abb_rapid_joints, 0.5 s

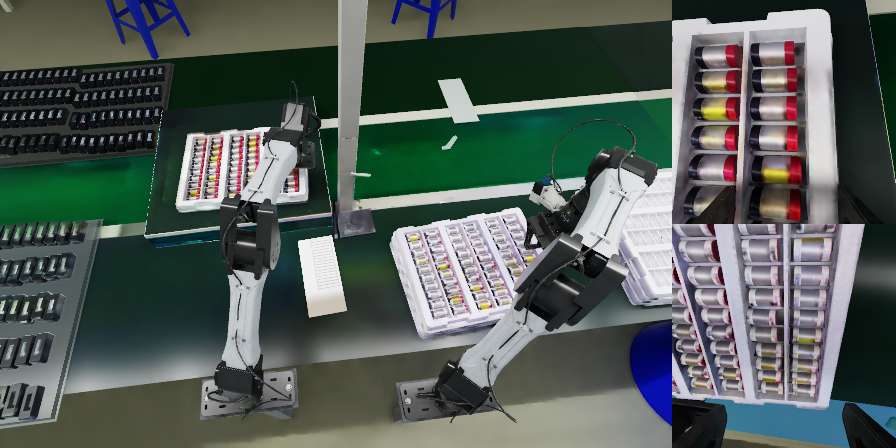R joints -45 119 117 -93 -3 -49, 300 -437 168, -4 9 -99, 20 -97 -10, 80. L joints -17 137 125 -46 -12 -10, 587 152 108, 54 12 -83, 10 -99 -8, 67. Camera -85 22 897, 51 1 -86, 1 -100 0
T_ROB_R: MoveAbsJ [-45.1,118.9,116.7,-93.1,-2.9,-49.5], vmax, fine, tool0;
T_ROB_R: g_MoveTo 79.9;
T_ROB_L: MoveAbsJ [-17.2,137.3,125.0,-46.5,-12.1,-10.5], vmax, fine, tool0;
T_ROB_L: g_MoveTo 66.5;

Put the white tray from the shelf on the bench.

T_ROB_R: MoveAbsJ [-45.1,118.9,116.7,-93.2,-2.9,-49.5], vmax, fine, tool0;
T_ROB_R: g_MoveTo 80.9;
T_ROB_L: MoveAbsJ [-17.1,136.2,125.0,-45.9,-15.1,-9.9], vmax, fine, tool0;
T_ROB_L: g_MoveTo 25.3;
